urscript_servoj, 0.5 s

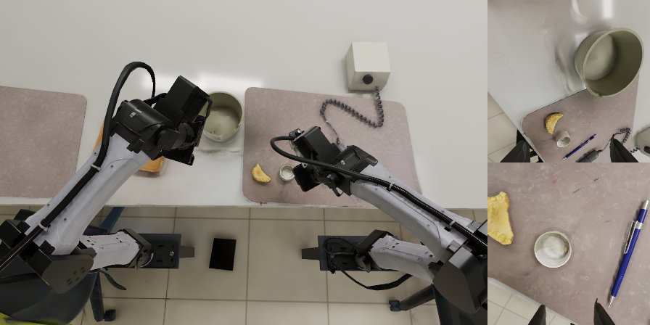R joints 39 77 52 -49 3 10, 215 -143 97, 24 13 -96, 49 -87 0, 35. L joints -36 84 85 -74 -6 -108, 259 144 224, 31 -9 -95, 90 -28 33, 65. Camera -2 16 871, 30 1 -95, 1 -100 -1
servoj([0.6844, 1.3517, 0.8991, -0.8591, 0.0557, 0.1739]) # right
rq_move(157) # right
servoj([-0.6204, 1.4613, 1.4789, -1.2861, -0.1008, -1.8764]) # left
rq_move(75) # left

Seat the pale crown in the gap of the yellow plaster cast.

servoj([0.7658, 1.4314, 0.8698, -0.7800, 0.0587, 0.2122]) # right
rq_move(159) # right
servoj([-0.3833, 1.3312, 1.4691, -1.3432, -0.0816, -1.8290]) # left
rq_move(76) # left
